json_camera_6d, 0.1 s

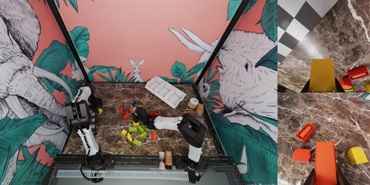R -32 164 901, -45 -13 88, 82 -44 36, 31. L -313 144 905, 18 70 70, 50 -67 54, 31. Camera 894, 1 -63 -77
{"right": {"position": [-0.032, 0.164, 0.901], "rotation": [-0.345, -0.887, -0.308, 0.822, -0.444, 0.357], "gripper": 0.031}, "left": {"position": [-0.313, 0.144, 0.905], "rotation": [-0.846, -0.250, 0.470, 0.501, -0.674, 0.543], "gripper": 0.031}}

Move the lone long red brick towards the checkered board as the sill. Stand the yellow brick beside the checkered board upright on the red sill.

{"right": {"position": [-0.075, 0.168, 0.896], "rotation": [-0.384, -0.855, -0.348, 0.753, -0.508, 0.418], "gripper": 0.000}, "left": {"position": [-0.313, 0.144, 0.905], "rotation": [-0.846, -0.250, 0.470, 0.501, -0.674, 0.543], "gripper": 0.000}}
